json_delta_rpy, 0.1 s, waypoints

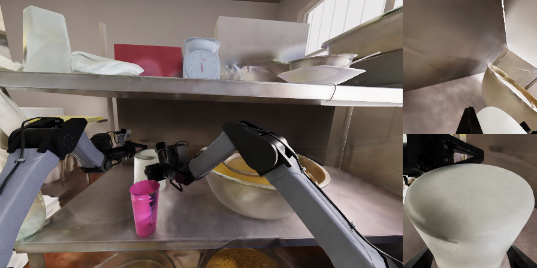R 474 155 111, 73 64 -26, 66 -75 0, 87. L 585 238 175, 58 -81 7, -69 -44 58, 0. Camera -140 -6 391, 98 -5 -19, -5 -100 3

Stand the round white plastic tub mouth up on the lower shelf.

{"right": {"position": {"x": -0.3, "y": -6.7, "z": -2.1}, "rotation": {"roll": 0.0, "pitch": -0.1, "yaw": -1.0}, "grip": 0.93}, "left": {"position": {"x": -19.1, "y": -15.8, "z": -10.5}, "rotation": {"roll": 0.2, "pitch": -1.3, "yaw": -2.3}}}
